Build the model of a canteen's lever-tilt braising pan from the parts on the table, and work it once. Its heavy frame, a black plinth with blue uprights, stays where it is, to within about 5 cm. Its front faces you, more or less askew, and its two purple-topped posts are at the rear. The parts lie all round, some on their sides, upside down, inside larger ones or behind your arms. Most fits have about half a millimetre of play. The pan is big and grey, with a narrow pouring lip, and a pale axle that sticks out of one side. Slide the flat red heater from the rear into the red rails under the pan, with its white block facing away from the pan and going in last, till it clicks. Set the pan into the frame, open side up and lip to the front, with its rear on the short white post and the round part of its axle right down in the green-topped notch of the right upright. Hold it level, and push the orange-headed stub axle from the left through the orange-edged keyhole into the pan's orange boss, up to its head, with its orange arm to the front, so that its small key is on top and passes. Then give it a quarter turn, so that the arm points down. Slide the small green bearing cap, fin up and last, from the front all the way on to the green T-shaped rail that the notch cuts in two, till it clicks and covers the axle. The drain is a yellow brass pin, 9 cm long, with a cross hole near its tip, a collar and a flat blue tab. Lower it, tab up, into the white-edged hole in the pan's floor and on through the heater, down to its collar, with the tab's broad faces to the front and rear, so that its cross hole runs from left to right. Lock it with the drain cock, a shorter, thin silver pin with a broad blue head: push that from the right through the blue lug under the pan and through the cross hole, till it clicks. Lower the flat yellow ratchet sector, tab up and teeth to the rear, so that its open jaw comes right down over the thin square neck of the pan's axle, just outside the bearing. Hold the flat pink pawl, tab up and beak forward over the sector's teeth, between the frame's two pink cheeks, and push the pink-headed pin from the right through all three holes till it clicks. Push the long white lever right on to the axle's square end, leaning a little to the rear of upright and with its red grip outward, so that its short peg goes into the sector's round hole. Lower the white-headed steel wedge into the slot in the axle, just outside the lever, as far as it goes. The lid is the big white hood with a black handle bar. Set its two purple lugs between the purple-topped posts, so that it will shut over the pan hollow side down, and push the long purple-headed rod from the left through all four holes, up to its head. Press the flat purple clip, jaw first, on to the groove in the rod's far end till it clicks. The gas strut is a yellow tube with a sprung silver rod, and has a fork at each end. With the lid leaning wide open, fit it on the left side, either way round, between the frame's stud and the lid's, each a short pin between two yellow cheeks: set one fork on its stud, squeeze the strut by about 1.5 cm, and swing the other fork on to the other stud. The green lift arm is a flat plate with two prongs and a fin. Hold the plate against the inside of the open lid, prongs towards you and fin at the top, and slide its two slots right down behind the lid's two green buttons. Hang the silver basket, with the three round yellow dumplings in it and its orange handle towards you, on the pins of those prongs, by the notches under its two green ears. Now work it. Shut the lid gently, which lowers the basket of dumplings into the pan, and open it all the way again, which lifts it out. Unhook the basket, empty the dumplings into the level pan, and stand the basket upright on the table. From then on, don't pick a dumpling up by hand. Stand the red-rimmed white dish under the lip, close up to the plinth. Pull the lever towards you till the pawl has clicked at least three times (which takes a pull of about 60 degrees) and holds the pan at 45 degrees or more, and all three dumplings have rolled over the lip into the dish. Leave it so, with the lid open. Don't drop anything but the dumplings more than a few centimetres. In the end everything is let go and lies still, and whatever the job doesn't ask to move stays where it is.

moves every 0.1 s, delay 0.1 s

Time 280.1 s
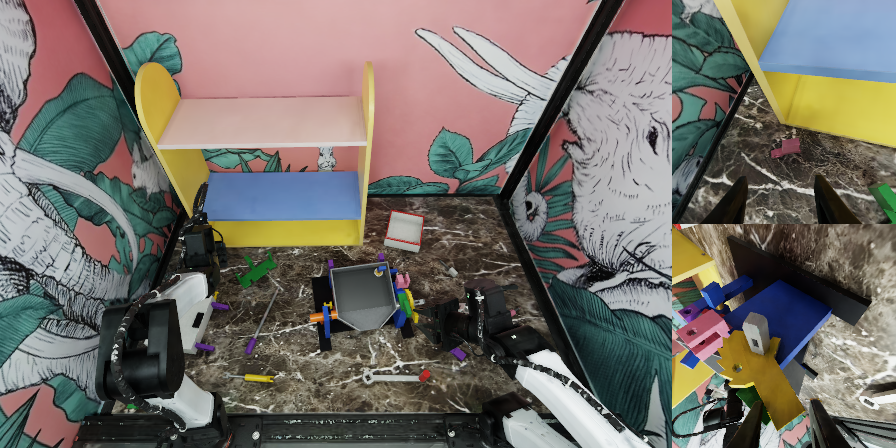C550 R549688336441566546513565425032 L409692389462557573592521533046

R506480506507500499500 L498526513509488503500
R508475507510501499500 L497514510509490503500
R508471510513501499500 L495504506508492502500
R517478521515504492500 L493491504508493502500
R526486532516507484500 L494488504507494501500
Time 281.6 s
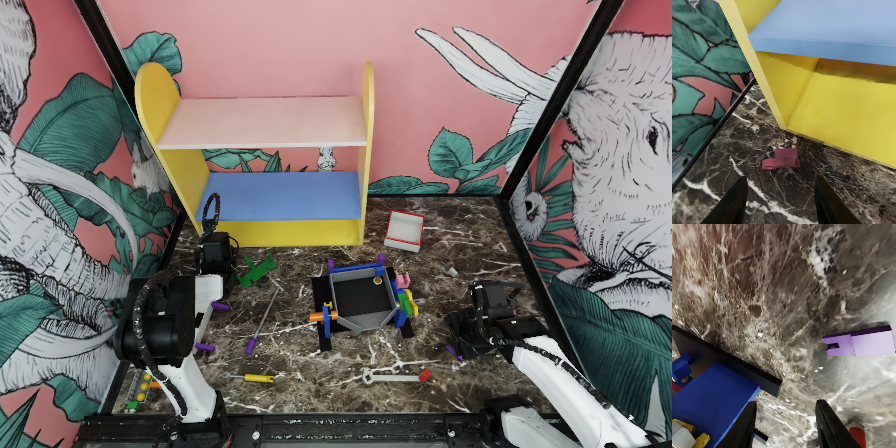C550 R569703333476590536529542414040 L408700393451549572587520545046

R533466560525506481500
R526464557526505485500
R521461557527504487500
R527463557526504483500
R538467558523504477500
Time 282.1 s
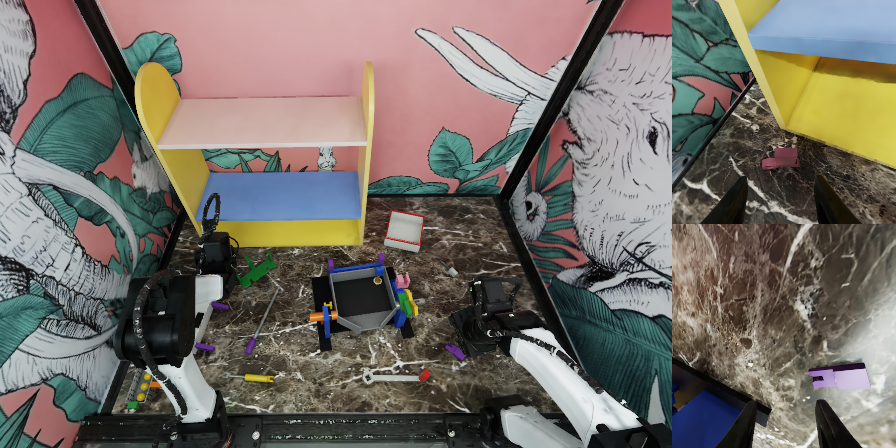C550 R576706334489593534534536413040 L408700393451549572587521545046

R534467558523504480500
R539467557522504477500
R530463556525503482500
R537465556523504478500
R543467554520504475500
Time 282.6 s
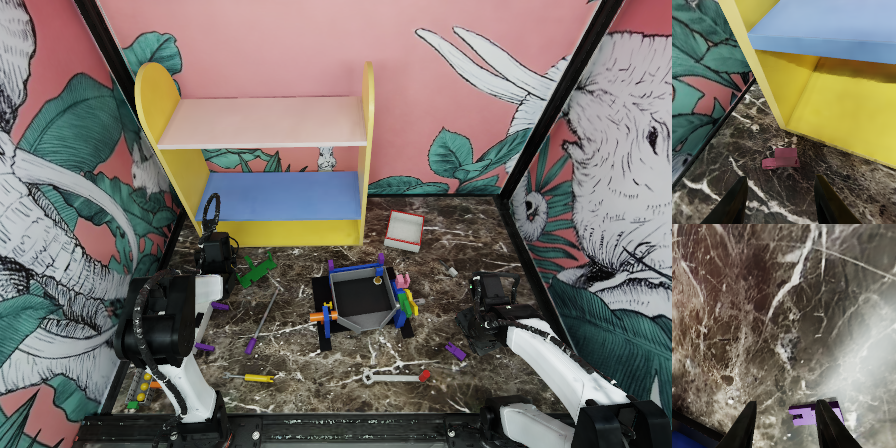C550 R585709335507595529540524412040 L408700393451549572587521545046

R537466554521503479500
R541467553520503476500
R544467551519502474500
R538466552519502477500
R540466551519502476500
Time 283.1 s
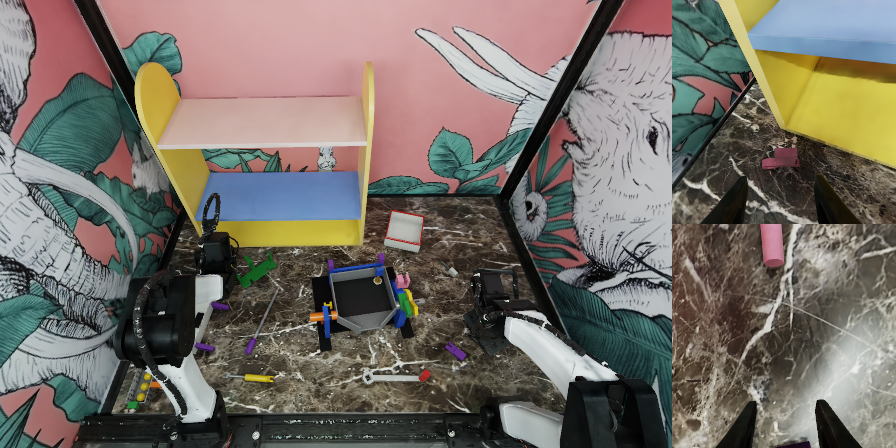C550 R595711334525594521544508411040 L408700393451549572587521545046

R533464553521502480500
R536467551519502479500
R536469550517502479500
R533469550518502481500
R530471552520502484500
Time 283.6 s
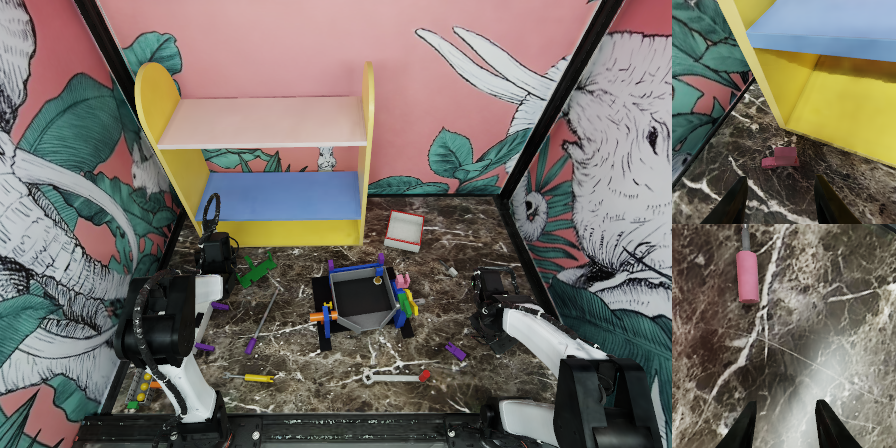C550 R603712333538591514546494411040 L408700393451550572587521545046

R527473554523502486500
R526474555524502487500
R525475555524501488500
R524476554524502488500
R524477552523502488500
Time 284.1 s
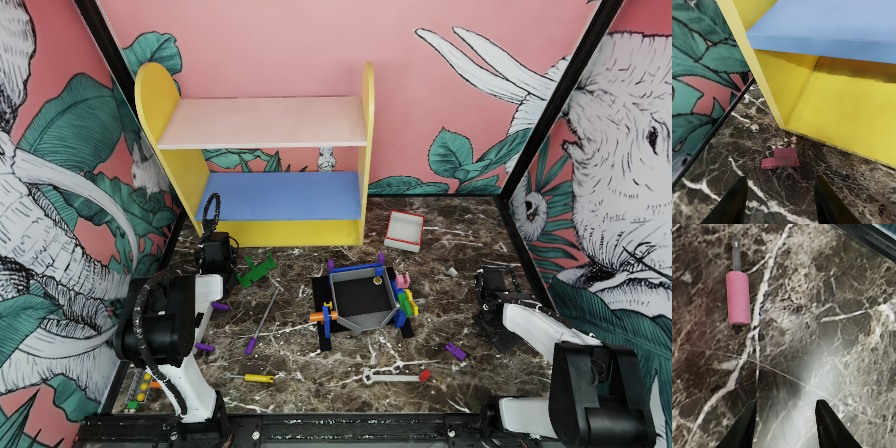C550 R607714335543590512546490412040 L408700393451550572587521545046

R523478551523502488500
R523477549523502488500
R521476548523502489500
R519474547523502489500
R518473547523502489500
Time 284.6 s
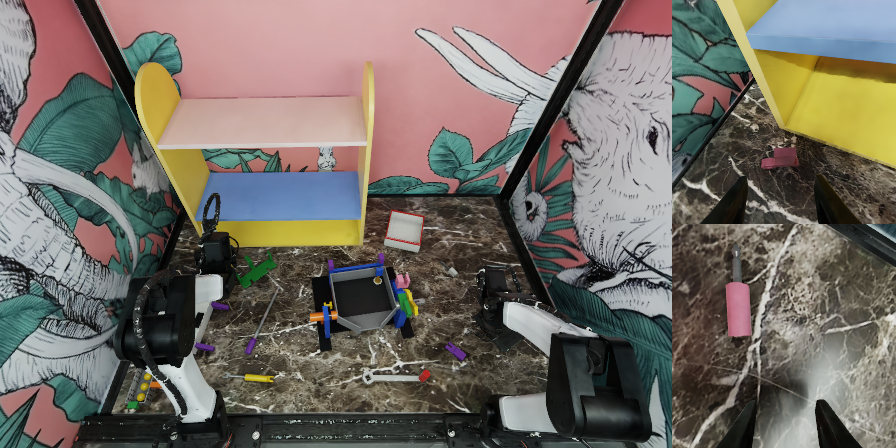C550 R609715336544589512546490412040 L408700393451550572587521545046

R518473546522502489500
R518473545522502489500
R516475544521502490500
R514476541520502492500
R510480536518501494500
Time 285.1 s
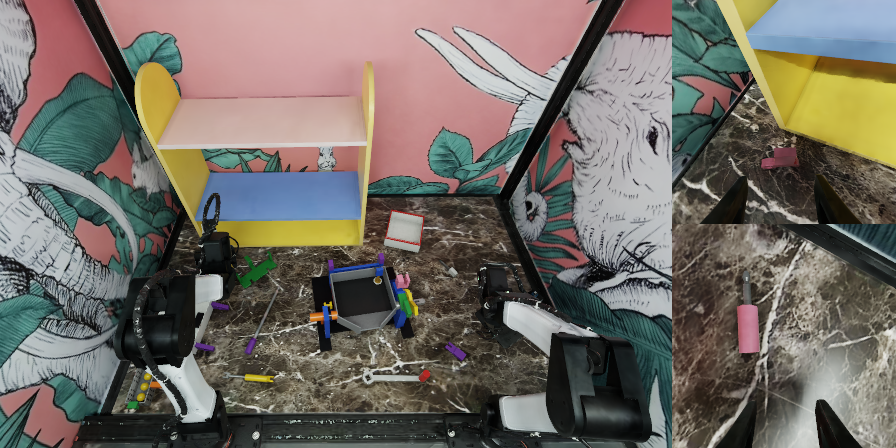C550 R612712340549585518545493411040 L408700393451550572587521545046

R507486528515501496500
R503491521511500498500
R501493517509500499500
R500495513507500500500
R500496509505500501500
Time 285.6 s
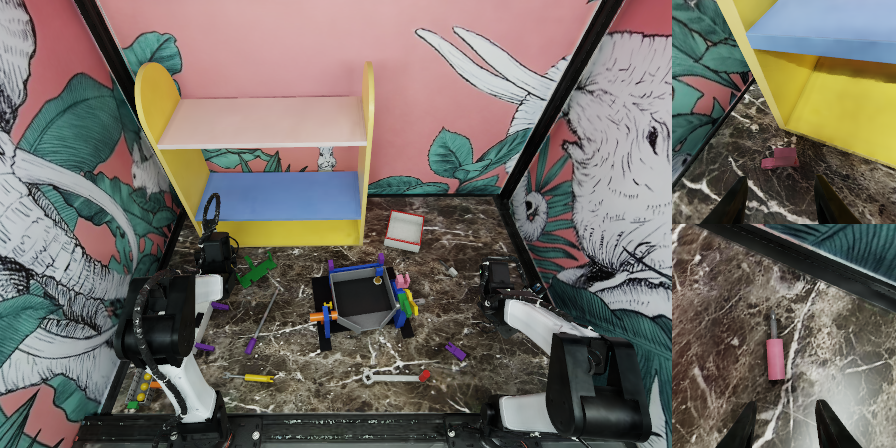C550 R613710346552581525544500410040 L408700393451550572587521545046

R499498505
R499499502
hold
hold
hold
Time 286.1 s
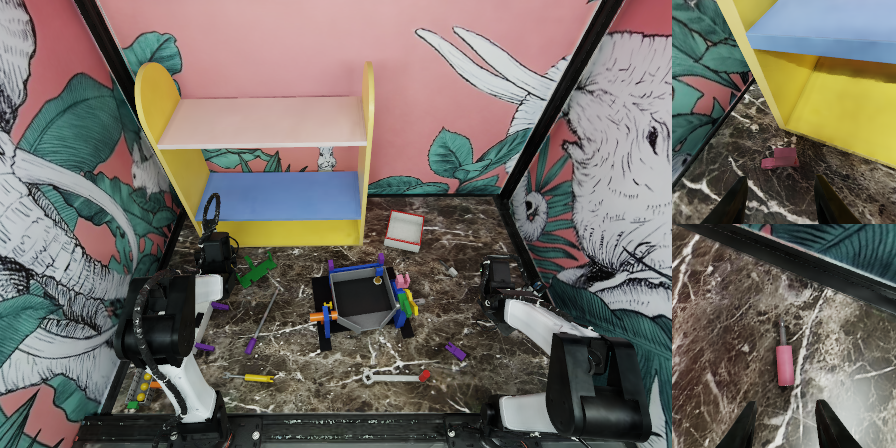C550 R614709348552580528544503410040 L408700393451550572587521545046

hold
hold
hold
hold
hold
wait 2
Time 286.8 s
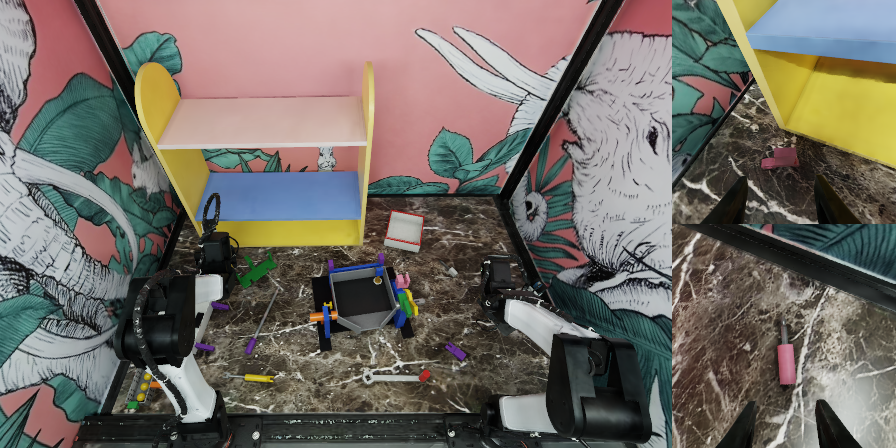C550 R613709348551581528544504410040 L408700393451550572587521545046

hold
L495506508501500500500
L490511514502499501500
L491510514
L490509511
L490504510503499501500
L490503512503499501500
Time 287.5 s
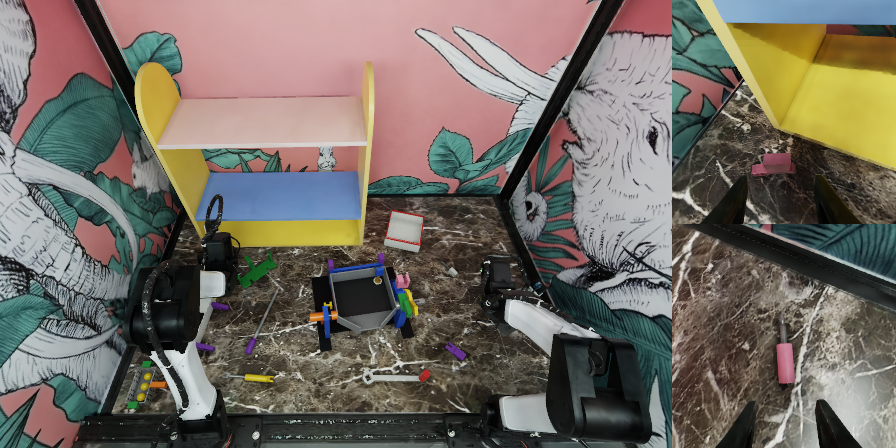C550 R613709347551581528544503410040 L407706397451550571587521544046

L491505510
L493502506
L493502504
L493501504501499500500
L493503505
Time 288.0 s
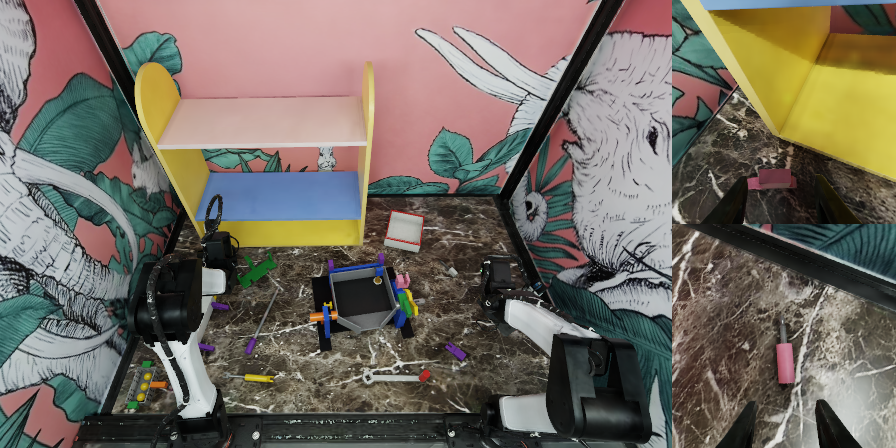C550 R613709347551581528544503410040 L405709399451550571587521545046

L492505505
L493506503
L494504502
L495500501
L496497502
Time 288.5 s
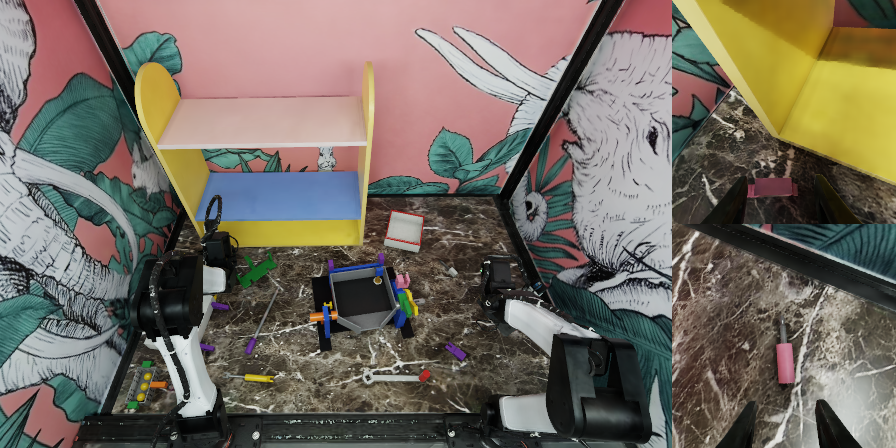C550 R613709347551581528544503410040 L404711400451551570587521545046

L496497502
L495497501
L496498501
L497499500
hold
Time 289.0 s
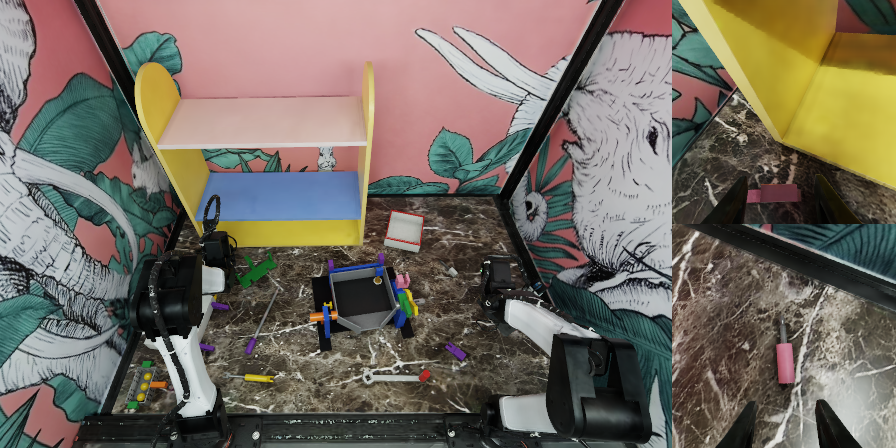C550 R613709347551581528544503410040 L403710401450550571586521546046

hold
hold
hold
L500502499499500500460
L500501499500500500460
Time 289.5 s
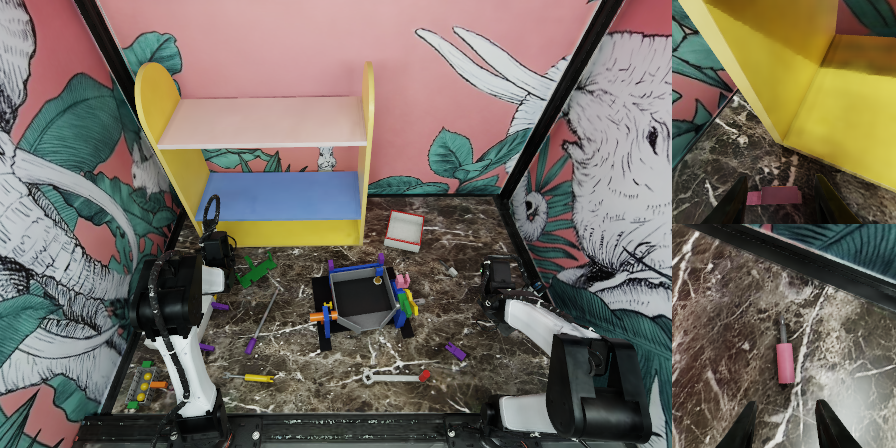C550 R613709347551581528544503410040 L403710401450549571586521546036

L500501499500500500475
L500502499499500500480
L501502499499500500480
L500502499499500500480
L500502499
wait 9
R505507503502497496500
R508513504503496494500
R511517504504495492500
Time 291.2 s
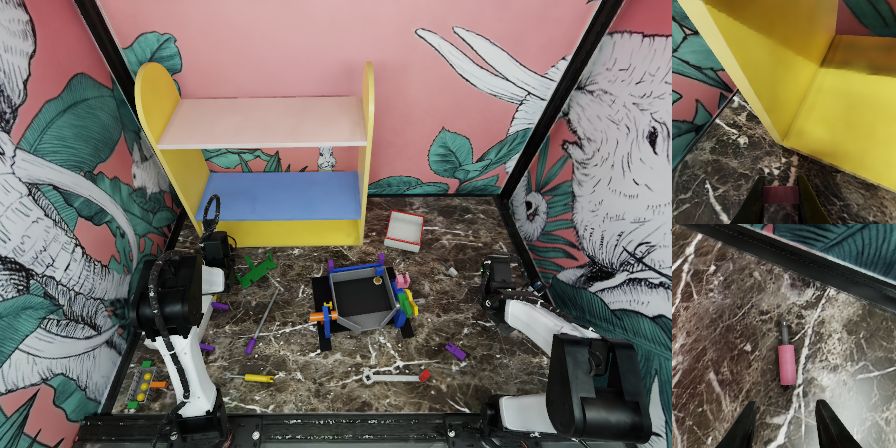C550 R614710348552580531545505411040 L403710401450549571586521546021

R511518503503495492500
R508513504502496494500
R507511505502497495500
R507510505501497496500
R508513502499498496500
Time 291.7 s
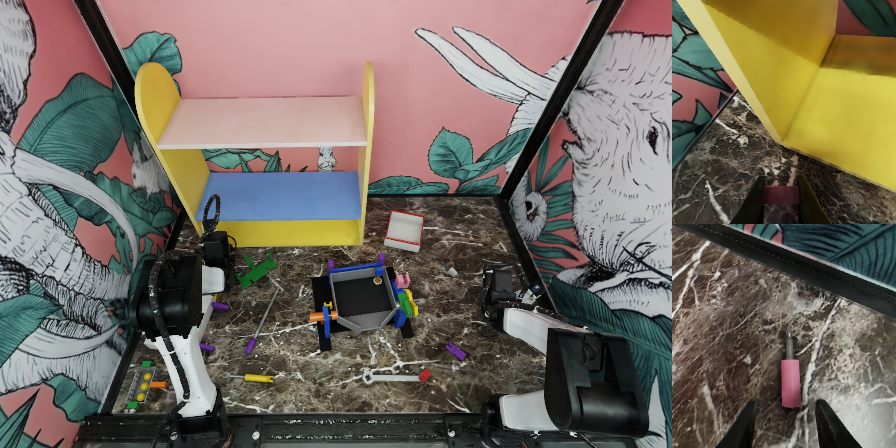C550 R616713350554576536549507413040 L403710401450549571586521546021

R507514500498498497500
R506514500499498497500
R505514499499498497500
R503513498
R502510497
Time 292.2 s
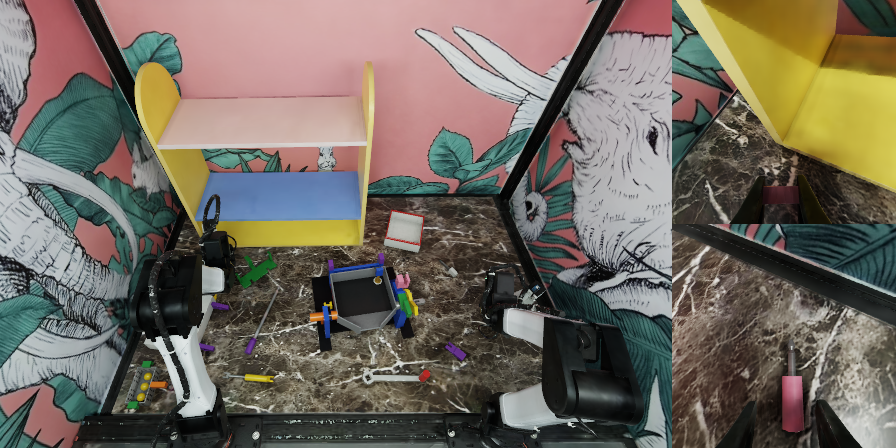C550 R619715352556574538550506414040 L403710401450549571586521546021

R501508496
R501509495
R500509494497500500500
R500510494497500500500
R500509494497500500500
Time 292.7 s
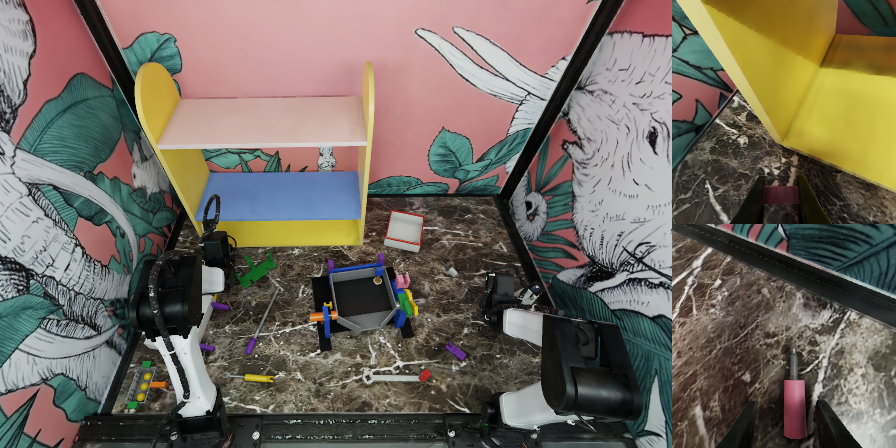C550 R619716352556573539551507414040 L403710401450549571586521546021

R500506496
R500502499
hold
hold
hold
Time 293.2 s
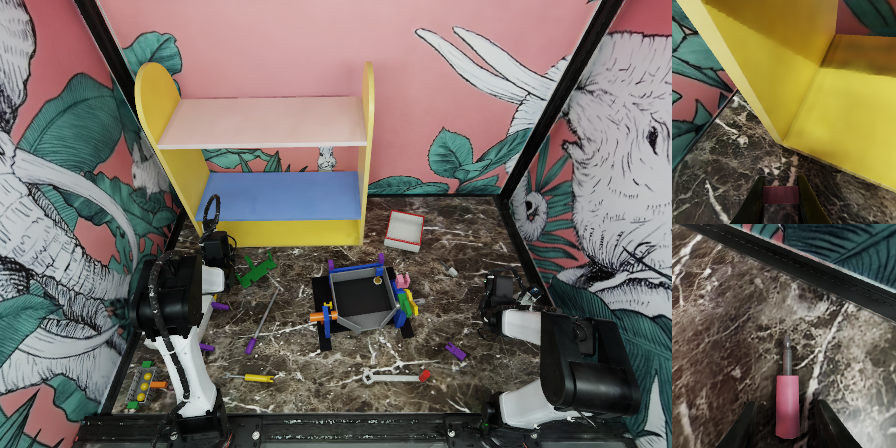C550 R619718351556574537551505414040 L403710401450549571586521546021

R500500500500500500460
R500500500500500500460
R500499500500500500482
R500499500500500500486
R500499500500500500486
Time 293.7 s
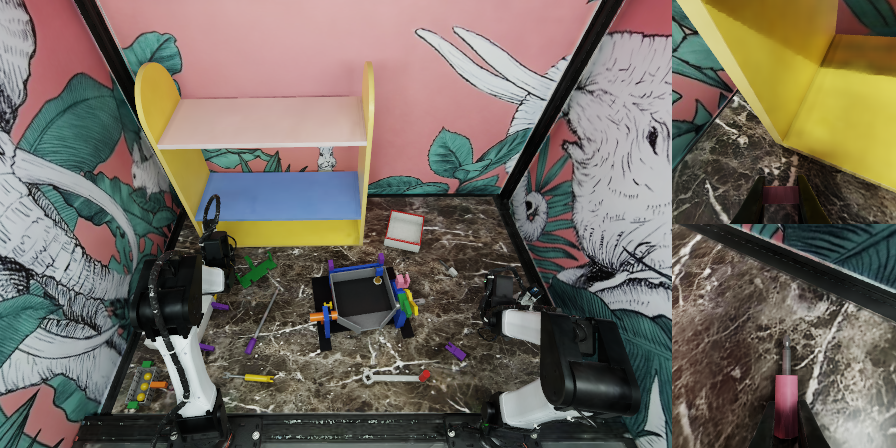C550 R619718351556574537551505414014 L403710401450549571586521546021

R500499500500500500486
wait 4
R500498498498500500490 L501497497498500500490
R500496495 L501493495496500500490
R499490494497500500490 L509483496495504498490
R499483494497500500490 L518473497495507497490
R496480502496493501490 L531467500496513495490
R492479509495487501490 L539460506500516494490
R490484510494485501490 L540457511504517494490
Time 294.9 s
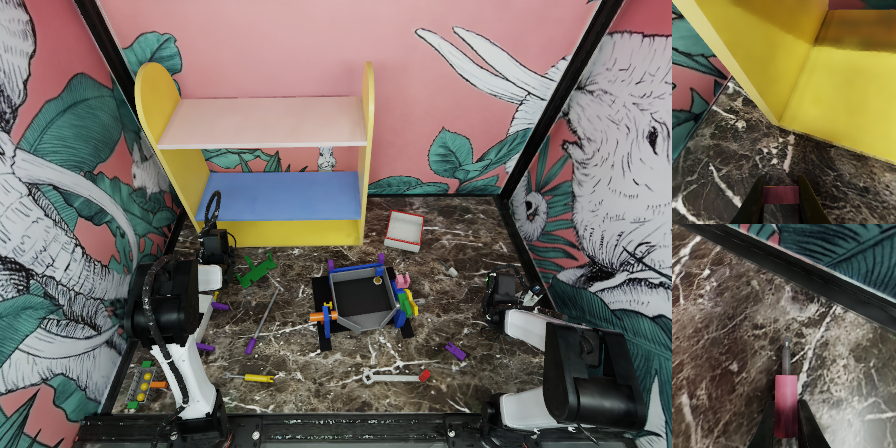C550 R619714349556575535553501415014 L407710397456560567590523538021

R487492510493482502490 L543452513506518494490
R485496510493480503490 L543450512507518494490
R485497511494480503490 L540450511507517495490
R485496513495480503490 L543449511508517495490
R485494514496480503490 L545449510508518495490
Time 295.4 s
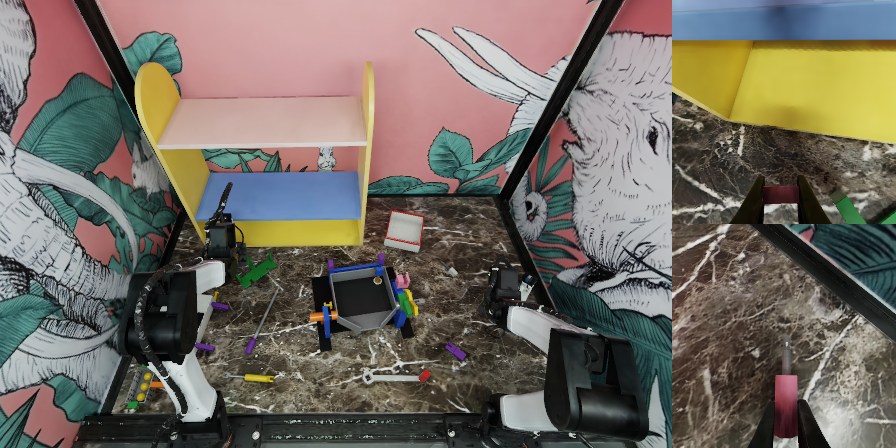C550 R615713351548579537568493427014 L421704397475567570597517518022

R485494514497481503490 L547450509508518495490
R485495513497480503490 L549451509508519495490
R485495513497480503490 L550451510508519496490
R485495513497480503490 L550452510508519496490
R484494513498480503490 L552453510508518496490
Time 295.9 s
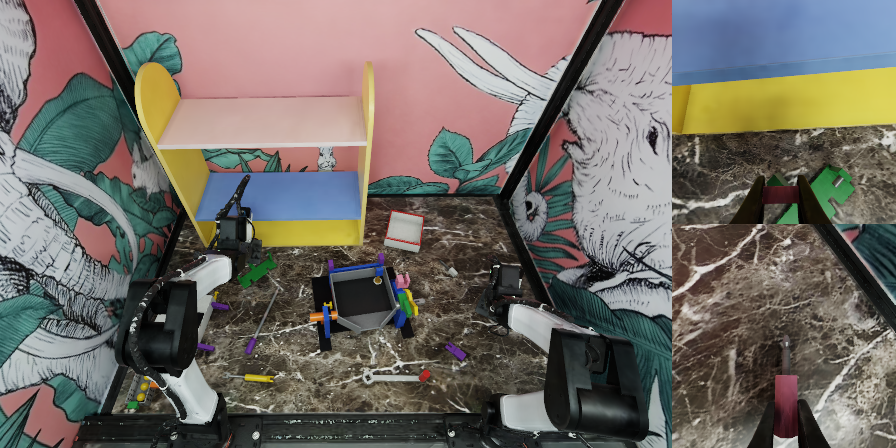C550 R612713353539583540582488444014 L438698396493571570599512497022

R484495512498479503490 L552453509508518496490
R483496511497479503490 L553453508508518496490
R486495510499484503490 L538457508509514496490
R486494512500484503490 L538460507509514496490
R485495511500483503490 L541462505508514496490
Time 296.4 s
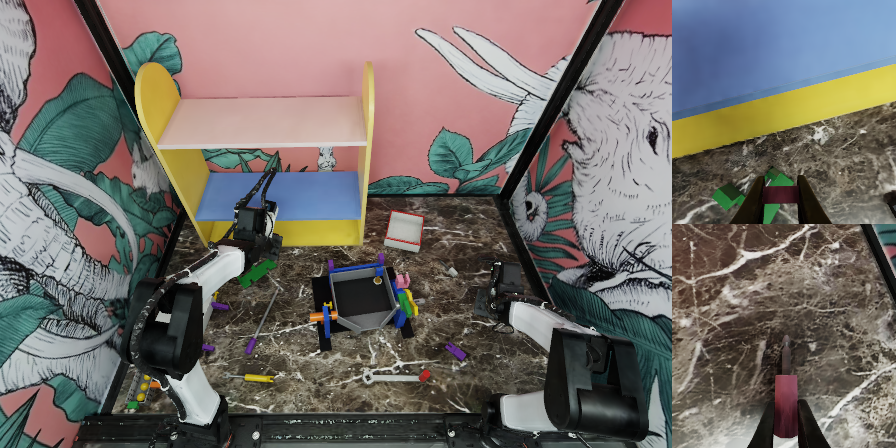C550 R608713355530585543592487463014 L455693396510573567597508478022

R484495511499482503490 L549459505508516496490
R487495510500485503490 L543461507509514496490
R487495510500485503490 L542465504508514496490
R485495510500483503490 L542469500506515496490
R484495510500481503490 L548469499505516496490
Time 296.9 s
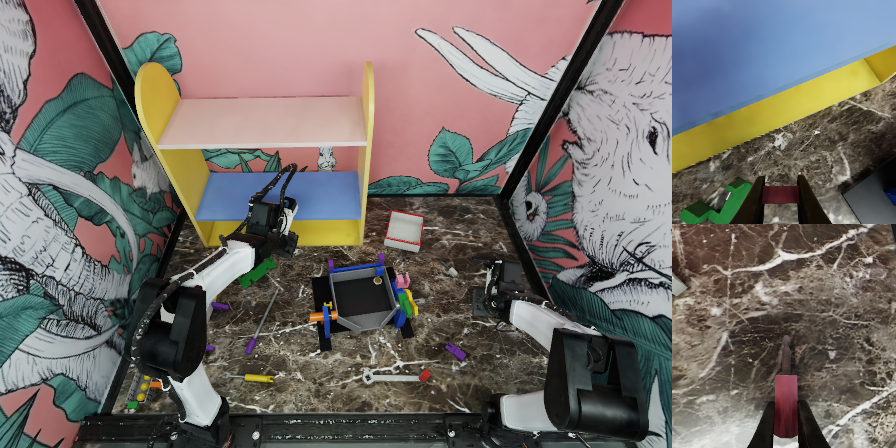C550 R605712357523587545597486479014 L468688395521574564593506463022

R486495510500485503490 L541470501506514496490
R486495509500484503490 L542471498505514495490
R484495509500483503490 L542472495505515495490
R483496509500481503490 L548470493505517495490
R485497508500485503490 L542471496506514495490
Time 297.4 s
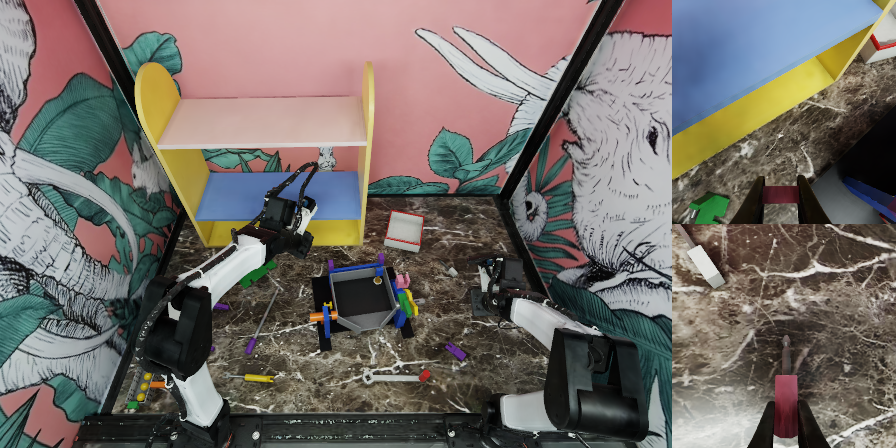C550 R602711358515587546599485497014 L481685391532575557585503448022

R484497508501484504490 L542470493505515495490
R483496508501482504490 L542471491504515495490
R481495509501480504490 L547469488504516494490
R484495508501484504490 L539472491505513494490
R484495508502484504490 L538472489505514494490
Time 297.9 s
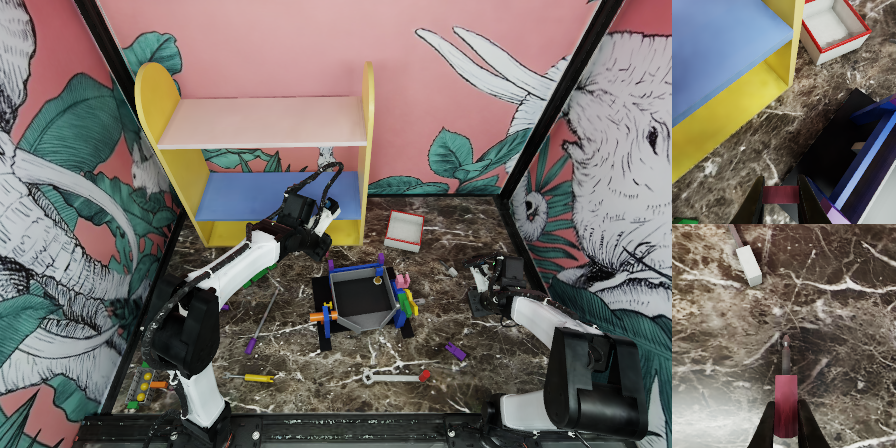C550 R598711359507588547598485515014 L496682386543576549575500434022

R483495507502483503490 L539472487504514494490
R482494507502480503490 L545469485504516494490
R484494507502484504490 L538470489505514493490
R483493507502484504490 L539471486504514493490
R483494507503483504490 L539472484504515493490
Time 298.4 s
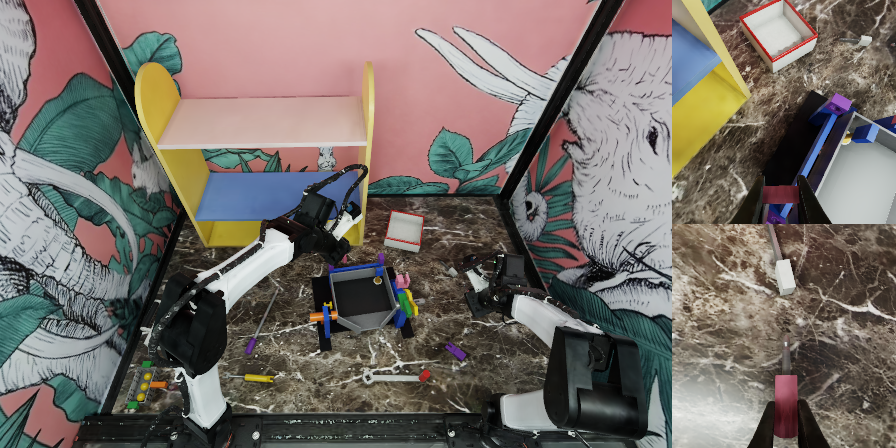C550 R595710360499588548594484531014 L508679379551577539564496423022

R481493507503481504490 L545471482503516493490
R483494506502484504490 L540472485504514493490
R483493507503483504490 L540472483504514492490
R482492506503482504490 L540472482503515492490
R480492506504480505490 L545470480503516491490
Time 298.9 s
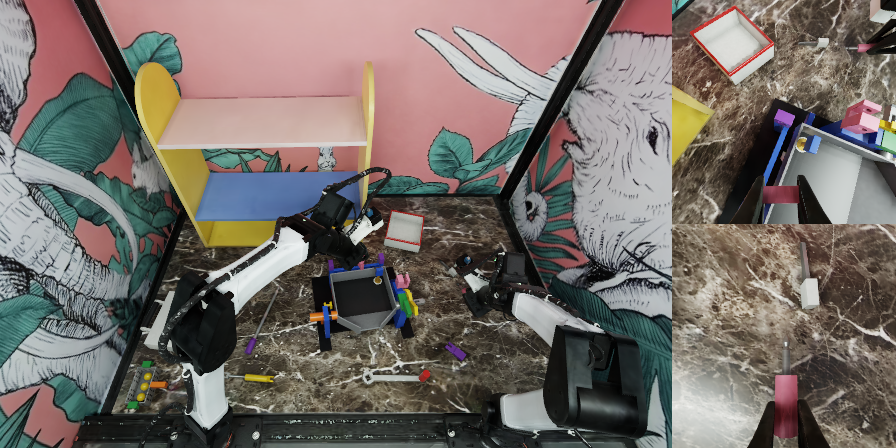C550 R592709361492587549587483546014 L519676372557577528552493415022

R483493505503484505490 L539472484503514492490
R483492505504484505490 L539473480503514491490
R482492505504483505490 L539474479502514491490
R480491505505481505490 L545472477502516491490
R482491505504484505490 L539473481503514491490
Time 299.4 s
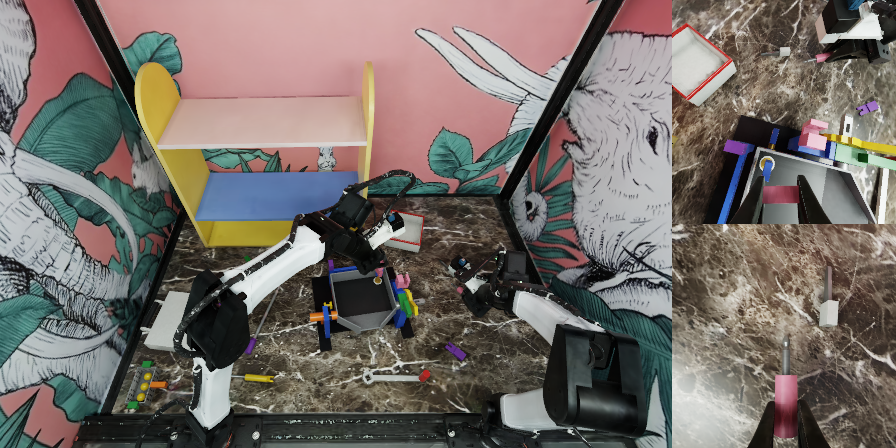C550 R589708362483586549578481560014 L532674365563576517539489408022

R481490505505482505490 L539474479504514491490
R480489505506480505490 L539475478504513491490
R480489504506480505490 L538474482504512490490
R478488504507477505490 L532485485504510490490
R476486503509475505490 L520496491504507491490
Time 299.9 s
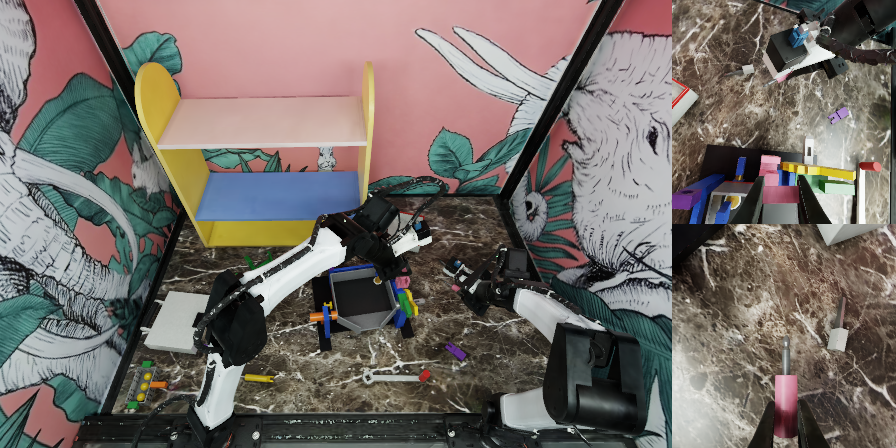C550 R585706363474583549565477573014 L544672358567574507525487404022

R474484503510472505490 L514495497504505492490
R473483502511471505490 L511493499504503493490
R473481503513471505490 L507493498503502495490
R473481502513471505490 L507494499503502495490
R473480500514471505490 L506494499503502496490
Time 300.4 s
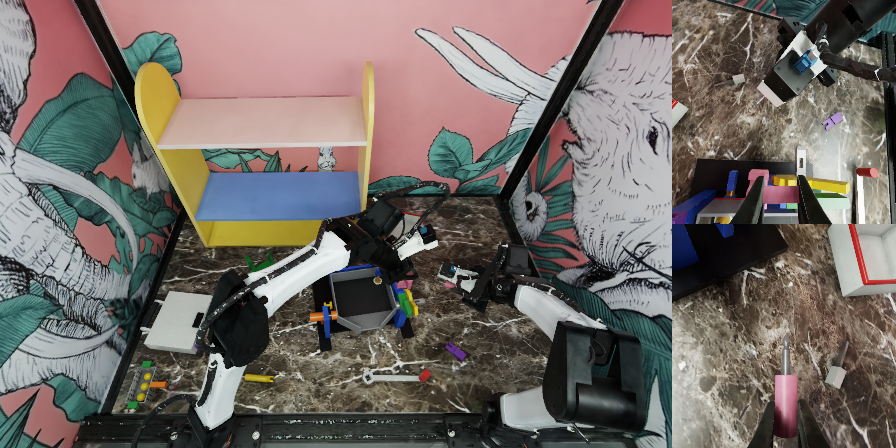C550 R580702364461578549541467585014 L547672357569572506521487403022

R474479500515471506490 L505494498502502496490
R474478499516471506490 L504493498502502497490
R475478499516472506490 L503493498502501497490
R475477498517472506490 L502493498
R476476497517474507490 L501493498
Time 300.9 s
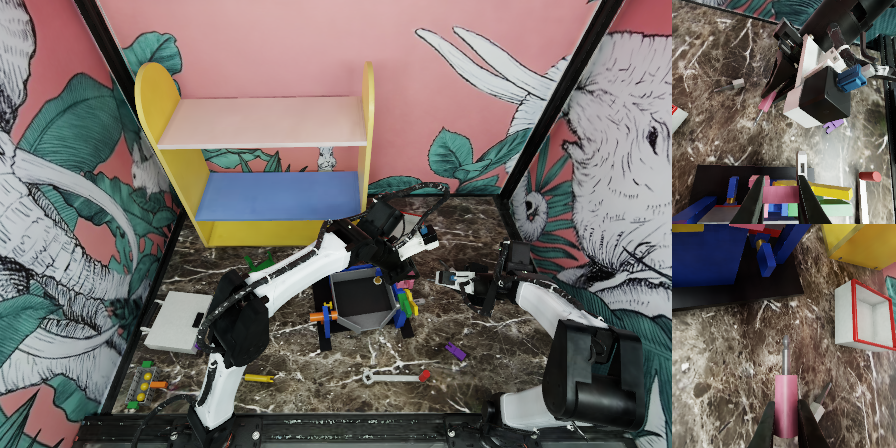C550 R573696364446570547511450586015 L549673357571570506520488403022

R480481497513480507490 L500493498
R482481497511482507490 L499493498
R483482498510484507490 L500493498
R484481498510485507490 L500493498
R485483497509486508490 L500493500
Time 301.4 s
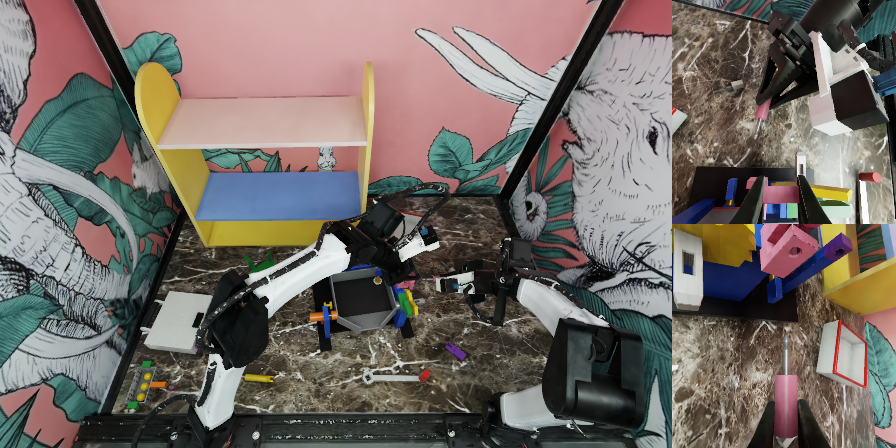C550 R570692365437563545495438578015 L549673356571570506519488403022

R486483497509486508490 L500494500
R486482497509487508490 L500494501
R487483497508488507490 L500495502
R488486497505491507490 L500496502
R490488497503493507490 L501498502
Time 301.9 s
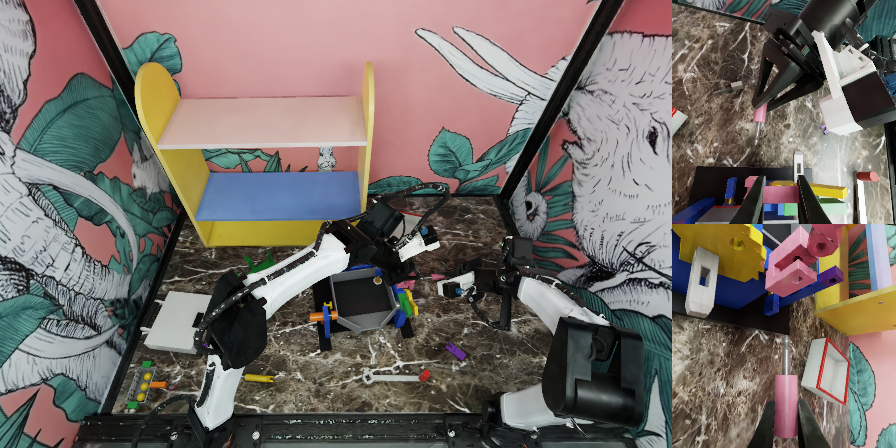C550 R568689364431558544487431571015 L548671356572569506519488403022

R491490497501495507490 L501499502
R491491497500496508490 L501499502
R491491497499496508490 L501499502
R493492498499497507490 L501499502
R495494498499498505490
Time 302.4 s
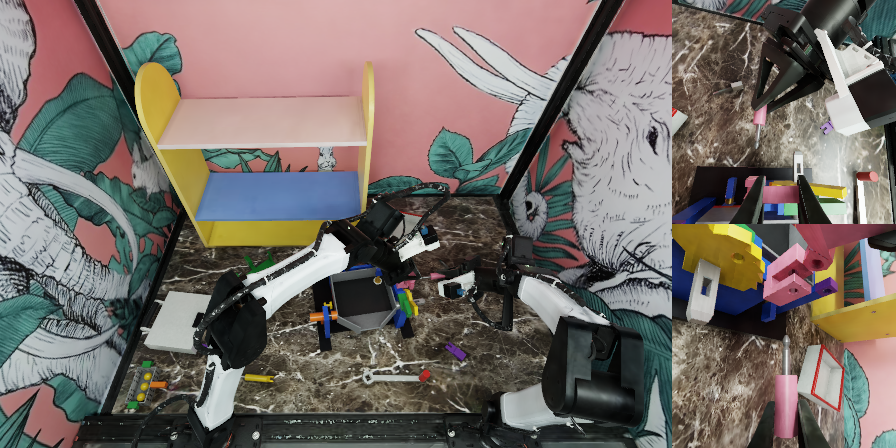C550 R567687364428555542487429570015 L548671356572569506519488403022

R496497498500499503490
R498499498
hold
hold
hold
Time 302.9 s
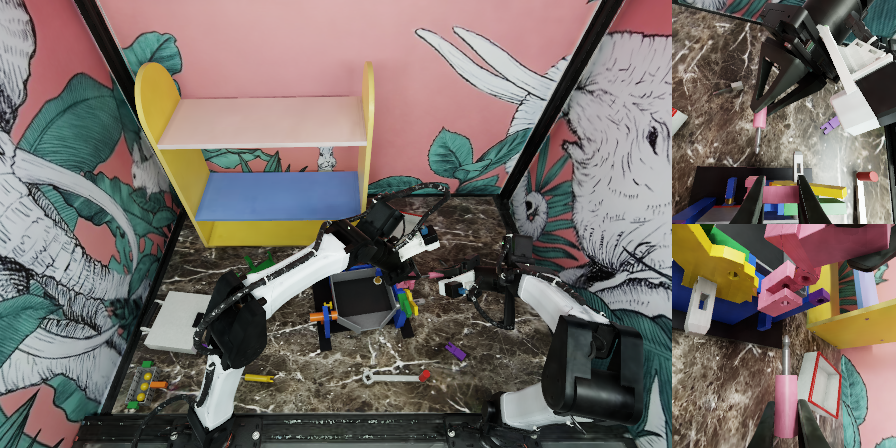C550 R566686364426553541488429569015 L548671356572569506519488403022

hold
L500502502499501500490
L498504503
L497507503
L497509503
L497509503
L498509501
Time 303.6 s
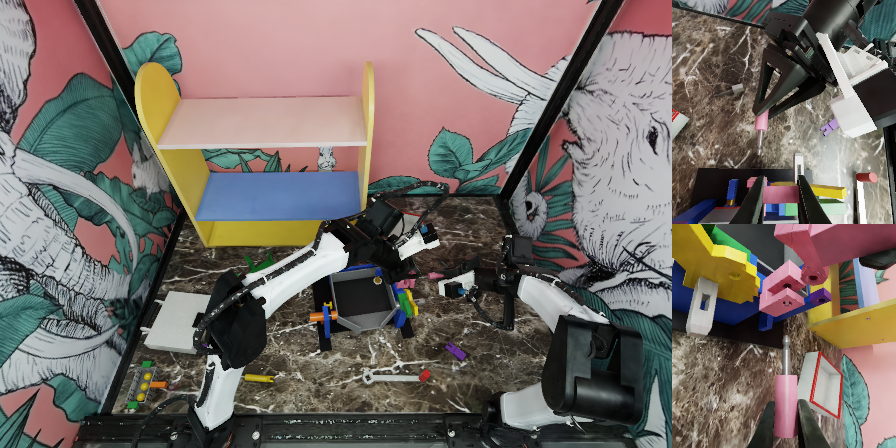C550 R566687364426553541489429570015 L548670356573568506519488403022

L499509500
L499510500
L499510500
L499509500
L499510500
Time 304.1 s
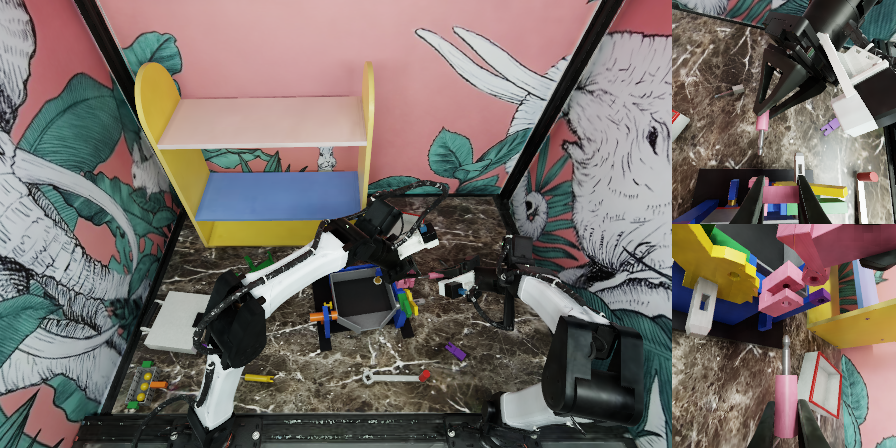C550 R566687364426553541489429570015 L548670357573568506518488402022

L499510500
L499510500
L499508500
L500504500
hold
